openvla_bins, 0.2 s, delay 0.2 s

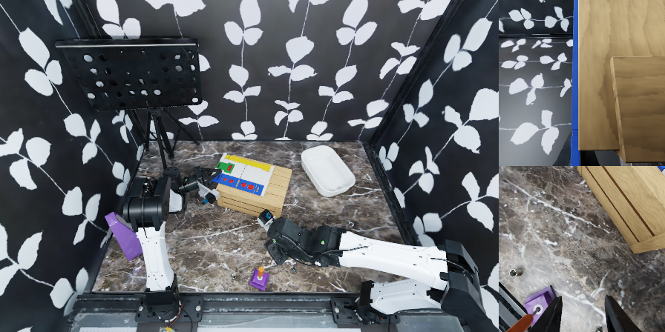R 71 241 751, -39 19 90, 75 -51 43, 44. L -123 26 942, 88 -36 31, -1 64 77, 4. Camera 871, 1 -63 -78

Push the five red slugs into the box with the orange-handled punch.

128 151 111 125 111 100 138 128 115 112 125 128 128 0
